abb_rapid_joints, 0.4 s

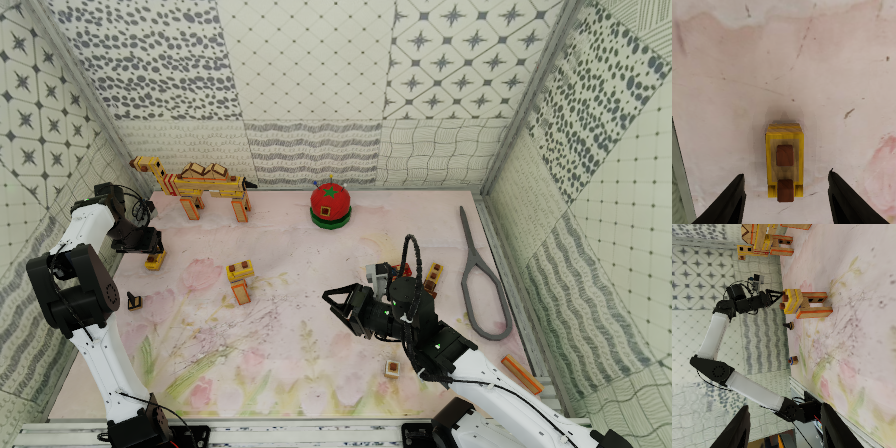R joints 37 50 31 2 -25 78, 219 -60 216, 44 85 -29, -8 -29 -95, 50. L joints 21 127 109 -58 7 24, 464 459 61, 25 -3 -97, -7 -100 1, 59. Camera -107 -68 869, 63 0 -77, -1 -100 0
T_ROB_R: MoveAbsJ [36.7,50.5,31.1,1.6,-25.0,77.8], vmax, fine, tool0;
T_ROB_R: g_MoveTo 49.6;
T_ROB_L: MoveAbsJ [20.6,126.5,108.7,-58.0,6.9,23.7], vmax, fine, tool0;
T_ROB_L: g_MoveTo 58.7;

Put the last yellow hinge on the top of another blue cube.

T_ROB_R: g_MoveTo 49.7;
T_ROB_L: MoveAbsJ [20.2,128.9,107.2,-54.0,6.5,23.2], vmax, fine, tool0;
T_ROB_L: g_MoveTo 59.2;
